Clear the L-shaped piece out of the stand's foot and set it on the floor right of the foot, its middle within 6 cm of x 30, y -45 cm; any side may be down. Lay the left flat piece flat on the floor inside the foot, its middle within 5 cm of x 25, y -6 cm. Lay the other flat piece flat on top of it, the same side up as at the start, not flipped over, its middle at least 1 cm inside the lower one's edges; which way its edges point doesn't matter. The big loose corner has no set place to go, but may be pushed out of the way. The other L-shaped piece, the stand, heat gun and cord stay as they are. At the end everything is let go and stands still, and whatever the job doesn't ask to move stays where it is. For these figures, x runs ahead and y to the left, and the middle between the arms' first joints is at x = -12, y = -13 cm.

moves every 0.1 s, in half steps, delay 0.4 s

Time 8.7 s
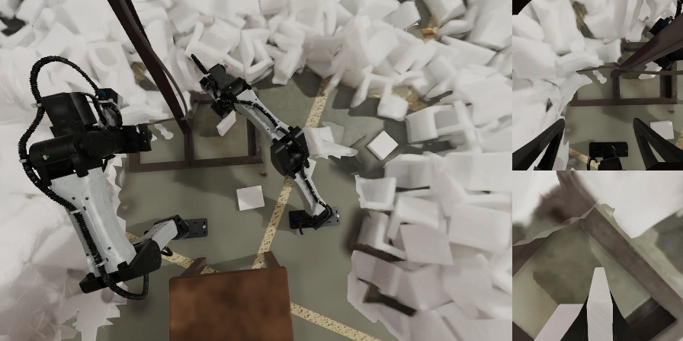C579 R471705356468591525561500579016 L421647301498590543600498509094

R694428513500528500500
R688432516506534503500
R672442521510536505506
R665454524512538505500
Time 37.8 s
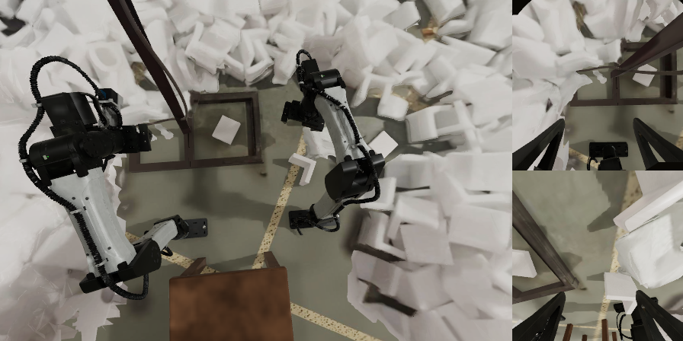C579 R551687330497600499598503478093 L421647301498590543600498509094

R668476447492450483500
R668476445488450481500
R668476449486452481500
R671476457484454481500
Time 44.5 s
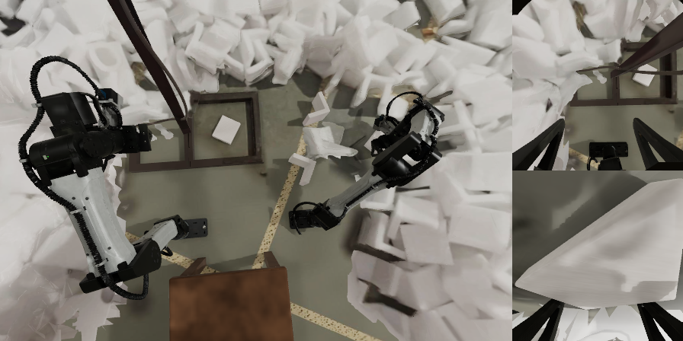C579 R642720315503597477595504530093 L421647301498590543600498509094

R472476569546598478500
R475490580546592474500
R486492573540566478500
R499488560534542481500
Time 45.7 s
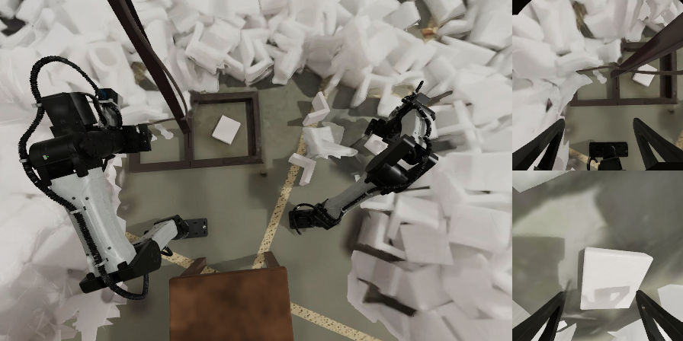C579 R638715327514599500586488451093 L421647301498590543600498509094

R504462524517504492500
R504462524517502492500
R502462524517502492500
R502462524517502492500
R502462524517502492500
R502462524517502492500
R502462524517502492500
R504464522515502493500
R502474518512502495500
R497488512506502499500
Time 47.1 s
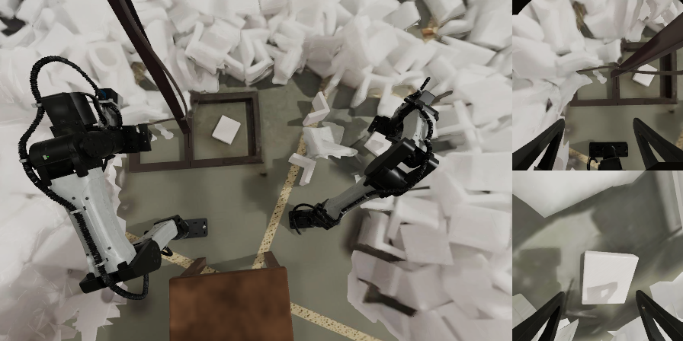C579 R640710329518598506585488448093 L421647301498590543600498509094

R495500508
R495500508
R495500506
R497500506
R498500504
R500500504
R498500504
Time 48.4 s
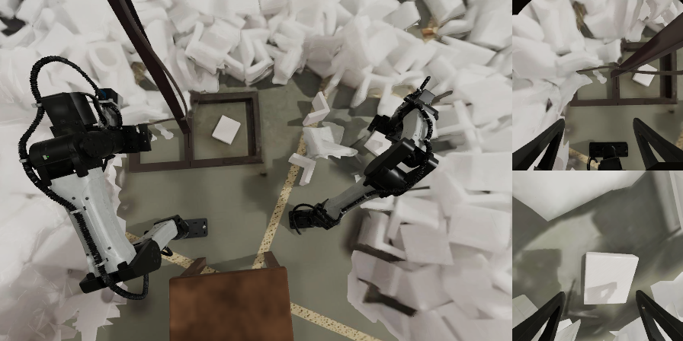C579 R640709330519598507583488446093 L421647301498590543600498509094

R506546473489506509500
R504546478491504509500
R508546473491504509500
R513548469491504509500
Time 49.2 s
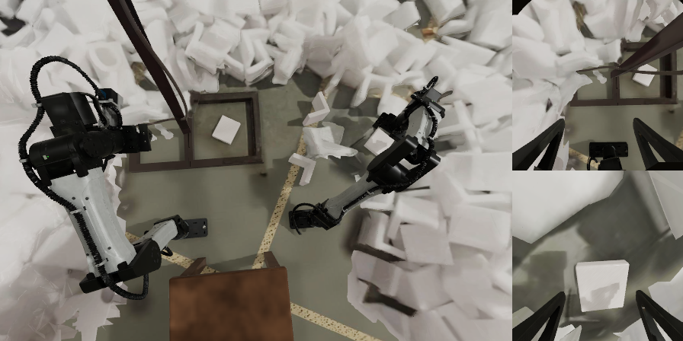C579 R645710330518598504577489438093 L421647301498590543600498509094

R499552484497498514500
R497556484502498518500
R491560487504496522500
R487558491506496524500
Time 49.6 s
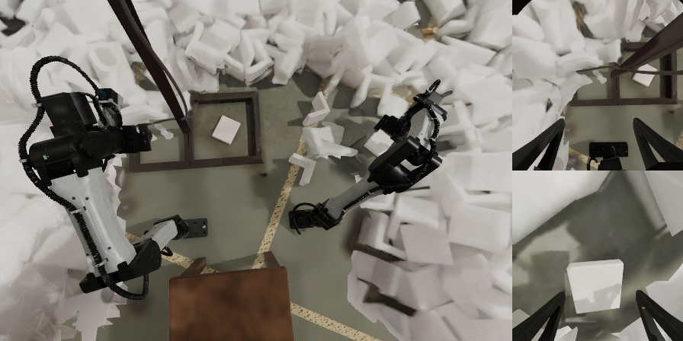C579 R646711328517598503576489436093 L421647301498590543600498509094

R490552495504496520500
R492548495501494514500
R493544493497494510500
R495542490495496510500
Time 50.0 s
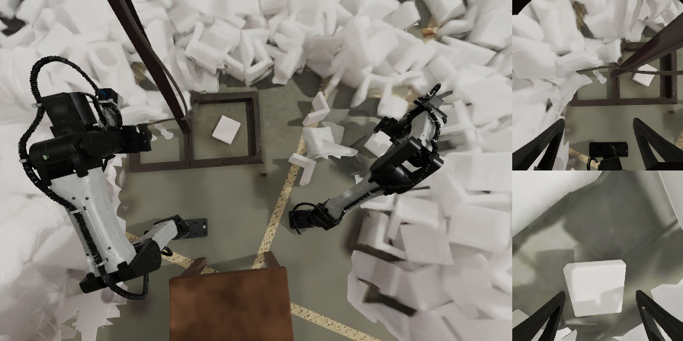C579 R646713327513599506576494435093 L421647301498590543600498509094

R497538488495496508500
R497538488495496508500
R499536488495496508500
R499538488495496508500
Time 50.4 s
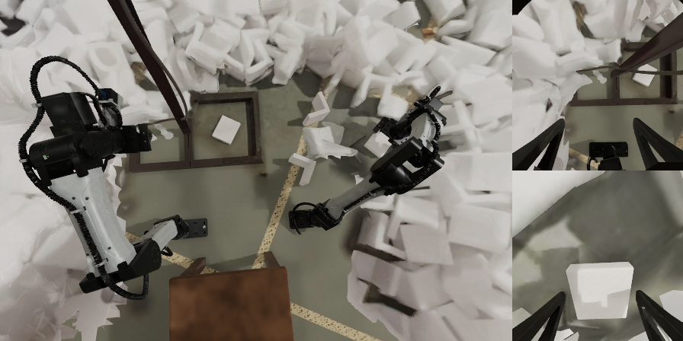C579 R645715328509599509576499435093 L421647301498590543600498509094

R499536488495496508500
R499538488495496508500
R499538488495496508500
R499536488495496508500
R499536488495496508500
R499538488495496508500
R499536488495496508500
R499536488495496508500
R499538488495496508500
R499536488495496508500
R499536488495496508500
R499536488495496506500
R499538488495496506500
R499538488495496508500
R499538486495496508500
R499538486493496509500
R499538486493496509500
R499538486493496509500
R499536486495496508500
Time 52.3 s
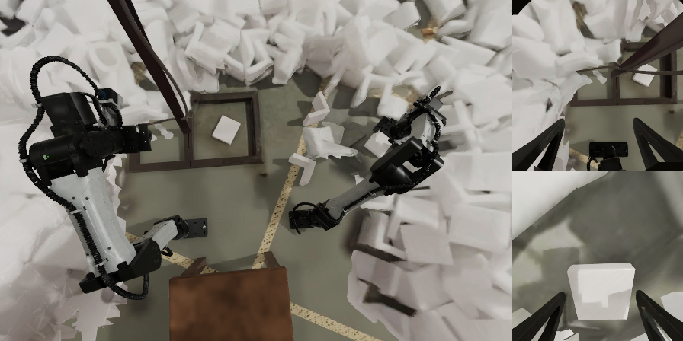C579 R645715328509599510576500436093 L421647301498590543600498509094

R499546486495496508500
R499554488495498506500
R499546490496498504500
R497540490496498504500
R499530492496498504495
R499526492496498504495
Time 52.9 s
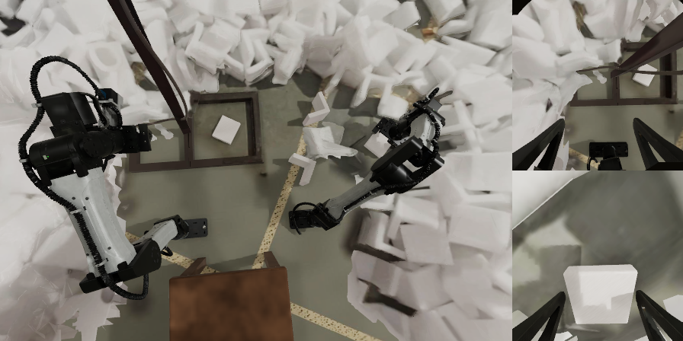C579 R645717328507599509577500436093 L421647301498590543600498509094

R499526492496498504492
R499524492496498504492
R499524492496498504492
R499524492496498504492
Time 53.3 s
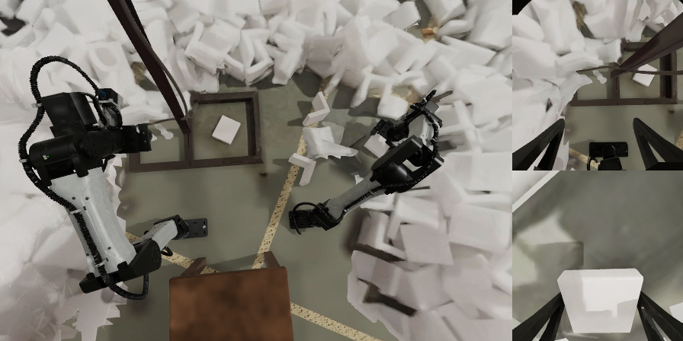C579 R645720327507599508577500436090 L421647301498590543600498509094

R499524492496498504492
R499524492496498504492
R499522492496498504492
R499520492496498504495
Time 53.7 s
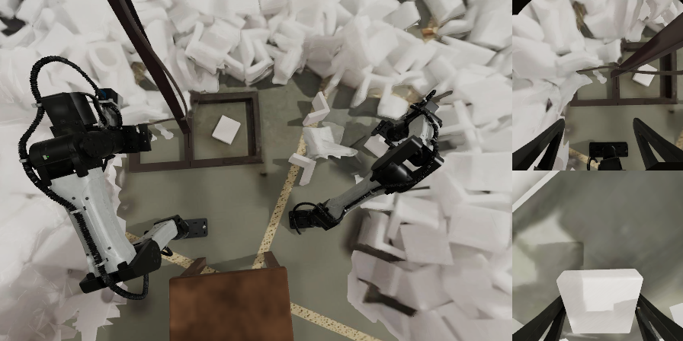C579 R645720327507599509577500436082 L421647301498590543600498509094

R499518492496500502506
R499518492
R499498492
R499478492
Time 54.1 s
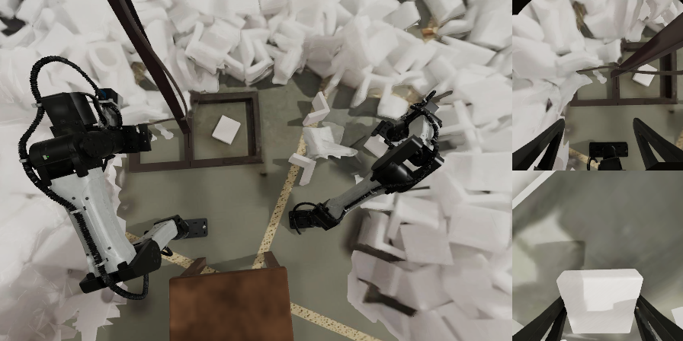C579 R645720327506599509577501436080 L421647301498590543600498509094

R497432492
R495384494
R486338495
R471312490
R438316483496498502500
R414324477496498502500
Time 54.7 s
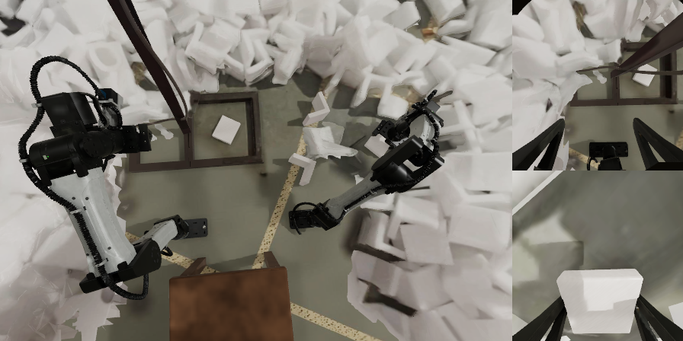C579 R645718328506599509577501437080 L421647301498590543600498509094

R368368479494496505500
R342400486494498505500
R320432488494498503500
R312456486494500501500
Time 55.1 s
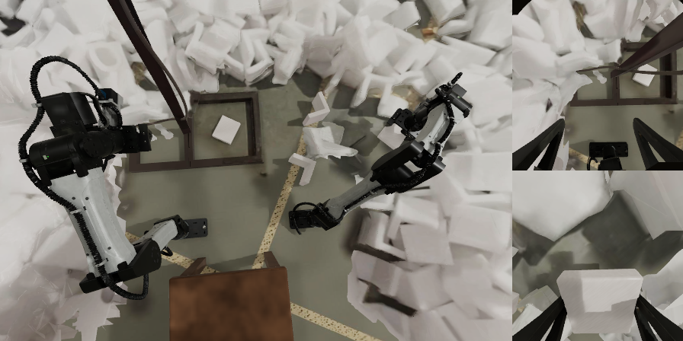C579 R645696330507599510578501437080 L421647301498590543600498509094

R312466488498502498500
R321468494502502498500
R329466499505504494500
R336468504507506493500
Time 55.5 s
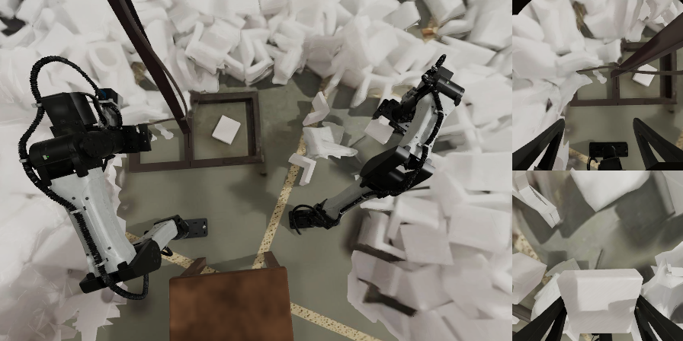C579 R622685332504600509582502443080 L421647301498590543600498509094

R336470506507506493500
R338472506509506493500
R342472504509506493500
R344472506509506491500
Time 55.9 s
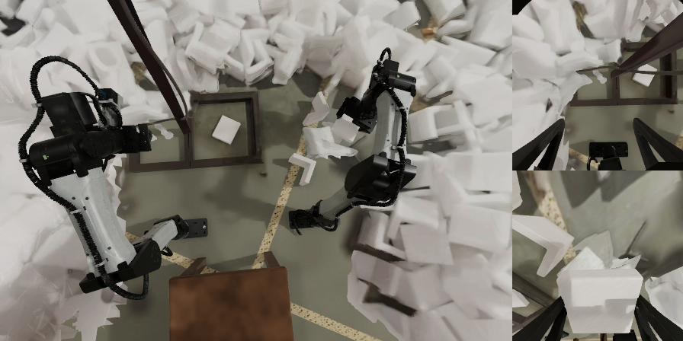C579 R589685332501600505586502450080 L421647301498590543600498509094

R344472512509508491500
R345476516507508491500
R346484507505508494500
R350486501508508495500
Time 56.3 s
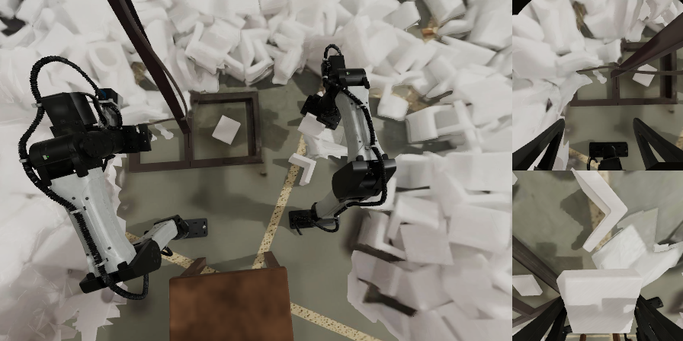C579 R559684334500600505590503456080 L421647301498590543600498509094

R352484501512510499500
R352482503516510503500
R360484506516512505500
R368488505517512507500
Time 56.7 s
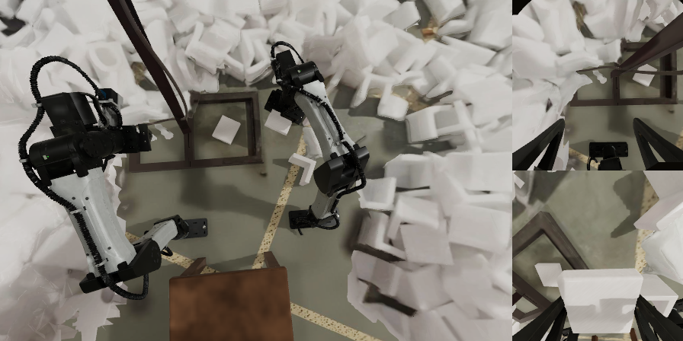C579 R529683338498599510592506461080 L421647301498590543600498509094

R390518506510512501500
R412548504503512494500
R444584501495512486500
R468606499488512479500
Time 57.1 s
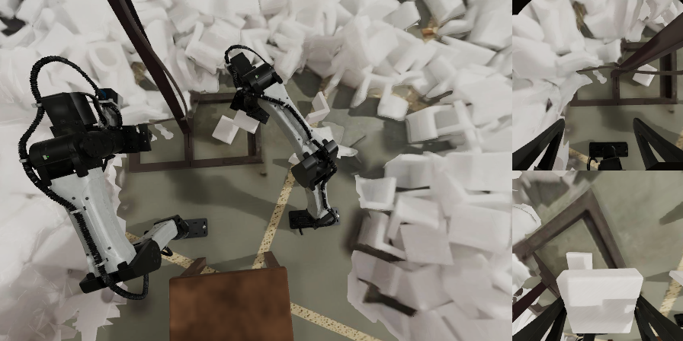C579 R501683340491598517592514464080 L421647301498590543600498509094

R490602495488510477500
R496590498490508479500
R503566494494506482500
R504550496499506486500
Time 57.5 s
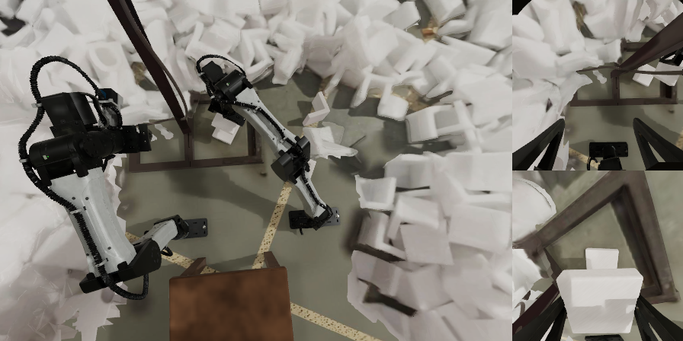C579 R484694341491598516592514463080 L421647301498590543600498509094

R506530495503504490500
R504528498505504492500
R502516498505504492500
R498496502508504495500
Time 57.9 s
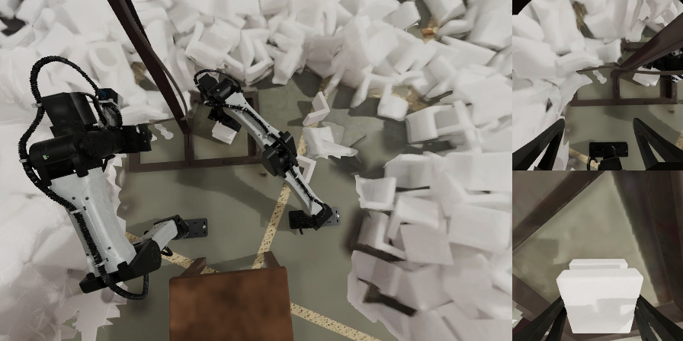C579 R483712341499600507592504460080 L421647301498590543600498509094

R500494502508504495500
R498494502508504495500
R500494502508504495500
R500494502508504495500
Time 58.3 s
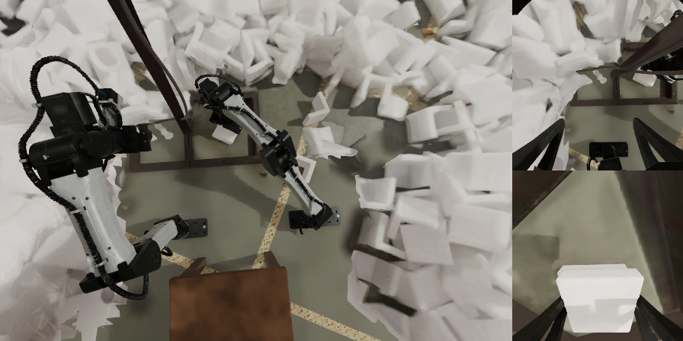C579 R484717340502600505591501460080 L421647301498590543600498509094

R500494502508502495500
R500494500508502495500
R500494500506502495500
R502494500506502495514
R502494500506504495514
R500494502506502495509
R502492500506502495500
R502492498506502495500
R502492498506504495500
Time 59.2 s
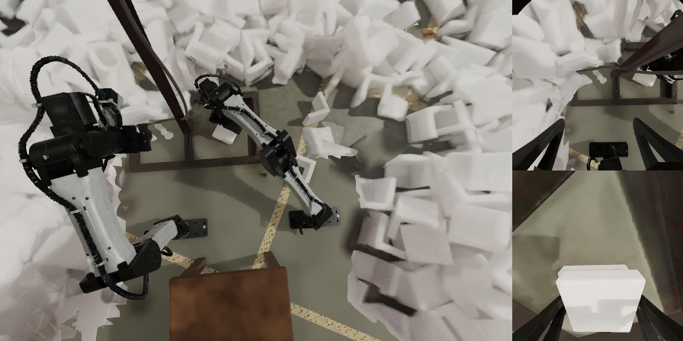C579 R483717340501600506591501459089 L421647301498590543600498509094

R504470498506502495500
R504450498506502495500
R507412491510500499500
R516386479512496499500
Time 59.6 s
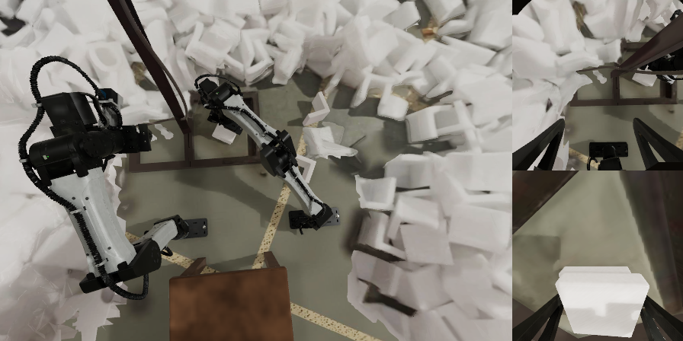C579 R483717340501600507591502459093 L421647301498590543600498509094

R549390438515476493500
R568374408521454490500
R578380387540424503500
R563394398560400523500
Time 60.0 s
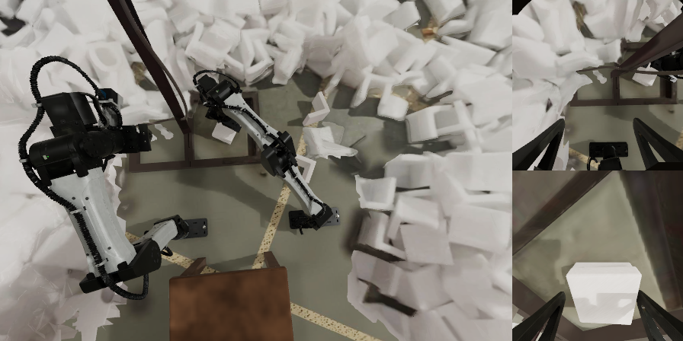C579 R482713342498600509591505460093 L421647301498590543600498509094

R560416408563398531500
R538416434561400537500
R510404473555420535500
R496398482543434530500
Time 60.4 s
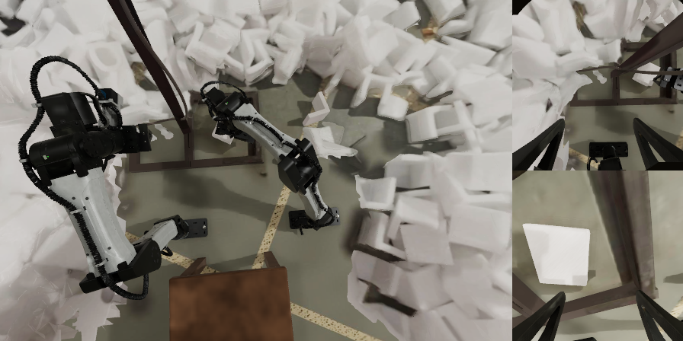C579 R495703322502600509598500481093 L421647301498590543600498509094

R486408495530452523500
R488428495519466516500
R490452497513478511500
R492460501511488509500
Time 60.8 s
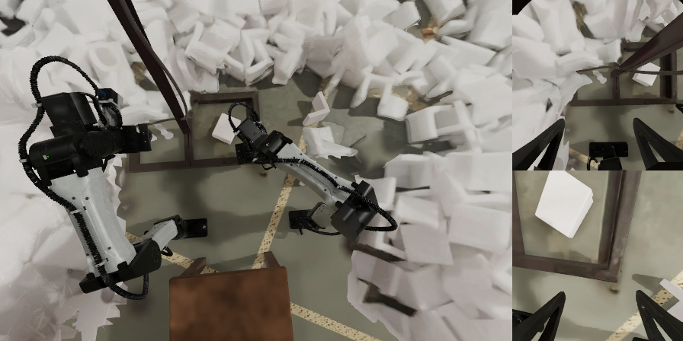C579 R505692308481594527596512527093 L421647301498590543600498509094

R494460503511494509500
R496460502509498509500
R496460502509498509500
R496460502509498509500
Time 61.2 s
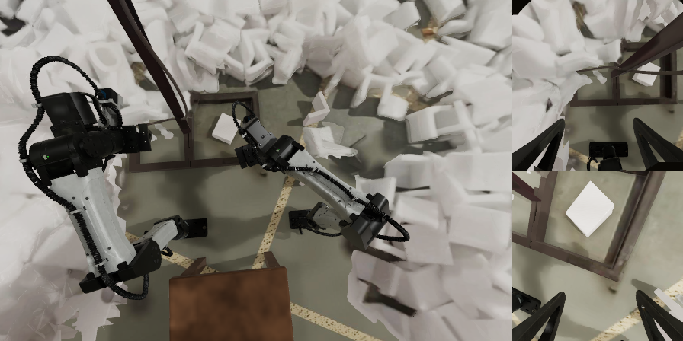C579 R503686307471592528589514543093 L421647301498590543600498509094

R496460502509500509500
R496460502509500511500
R496460502509500511500
R496460502509500511500
R496460504509500509500
R496460504509500509500
R496464504509500509500
R496466504509500509500
R496468504507500507500
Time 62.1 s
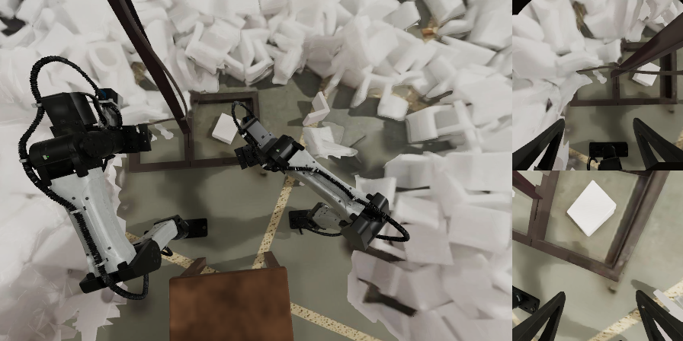C579 R503686307471591528588514545093 L421647301498590543600498509094

R496468504507500507500
R496470504507500507500
R496470504507500507500
R496470504507500507500
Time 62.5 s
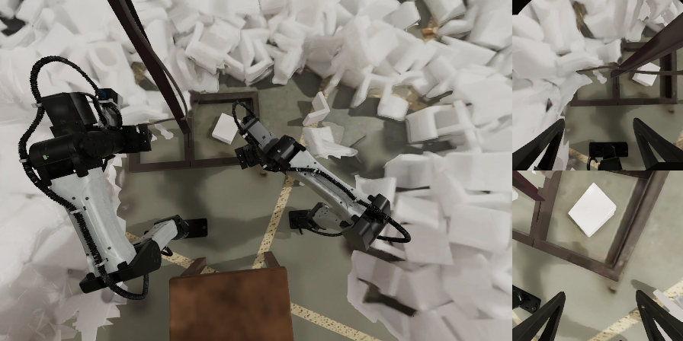C579 R503685307470591529588515545093 L421647301498590543600498509094

R496470504507500507500
R496470504507500507500
R496472504507500507500
R496478504506500505500
R496488502
R496494502
R496496502
R496496502
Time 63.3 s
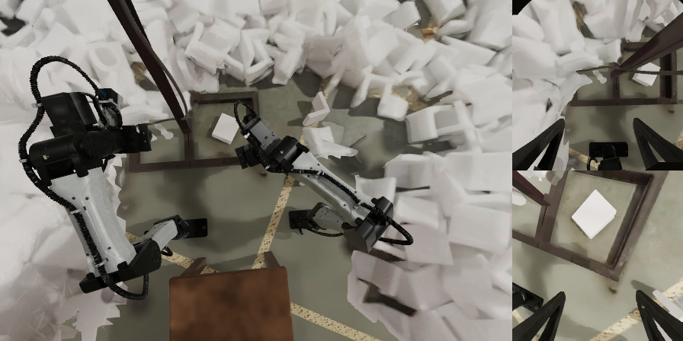C579 R502682307468590531588516545093 L421647301498590543600498509094

R496496502
R496496502
R496496502
R496496502
R496496502
R498496502
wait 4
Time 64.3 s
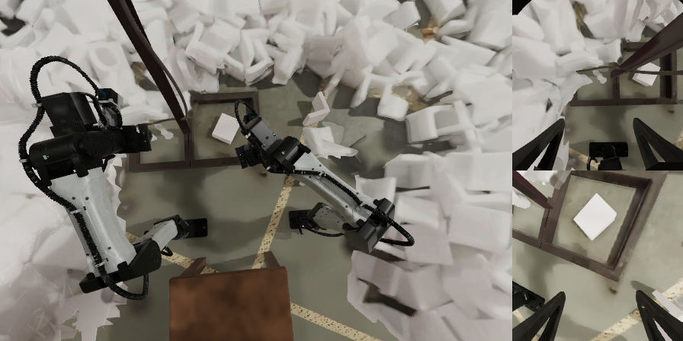C579 R502681307467589531588516545093 L421647301498590543600498509094

done
